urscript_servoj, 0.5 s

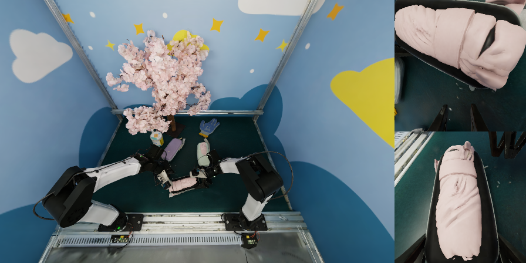R joints 31 103 40 -12 -52 -70, 200 -56 27, -21 77 -60, 97 24 -3, 80. L joints -30 89 45 -25 23 118, 234 87 53, 6 -51 -86, -45 75 -48, 26. Camera -52 -54 803, 63 -2 -78, -1 -100 2
servoj([0.5356, 1.7904, 0.6956, -0.2035, -0.9056, -1.2168]) # right
rq_move(29) # right
servoj([-0.5277, 1.5592, 0.7909, -0.4366, 0.4080, 2.0607]) # left
rq_move(181) # left

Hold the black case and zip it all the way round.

servoj([0.5452, 1.7919, 0.6931, -0.2065, -0.8464, -1.2250]) # right
rq_move(142) # right
servoj([-0.5441, 1.5615, 0.7912, -0.4402, 0.4060, 2.0514]) # left
rq_move(177) # left
